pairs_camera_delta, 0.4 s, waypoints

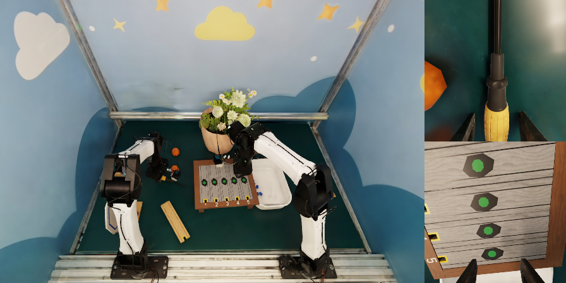R 111 125 867, -12 62 78, 3 -78 62, 48. L -249 171 991, 2 65 76, -34 72 -61, 45. Camera 890, 2 -64 -77

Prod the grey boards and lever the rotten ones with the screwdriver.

R: position x=+0 y=+0 z=+0 rotation rx=+0.1 ry=+0.0 rz=+0.0 grip=+1 | L: position x=+0 y=-30 z=-36 rotation rx=-0.1 ry=-1.6 rz=-1.7 grip=+1
